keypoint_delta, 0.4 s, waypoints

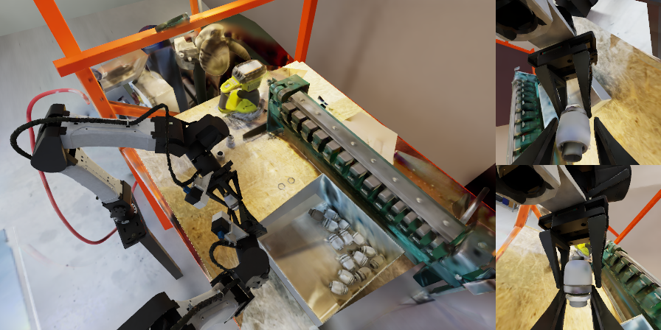R -25 666 315, -27 -1 96, 81 -54 22, 30. L -35 658 334, 58 54 -61, -68 73 0, 46. Camera 875, 1 83 56, 100 -1 0

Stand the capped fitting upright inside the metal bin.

R502503500528488508479520494 L500499501488484474512515524
